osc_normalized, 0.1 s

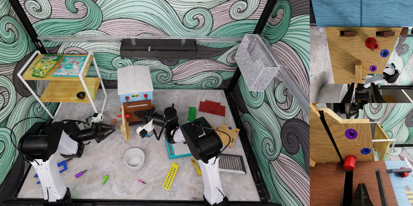R 414 33 168, 32 95 4, -1 -4 100, 0. L 343 151 134, 28 -96 1, -1 1 100, 24. Camera -124 -68 885, 65 1 -76, 1 -100 0

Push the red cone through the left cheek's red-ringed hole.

[0.000, 0.010, -0.001, 0.000, 0.000, 0.000, 1.00, 0.000, 0.000, 0.000, 0.000, 0.000, 0.000, 0.48]
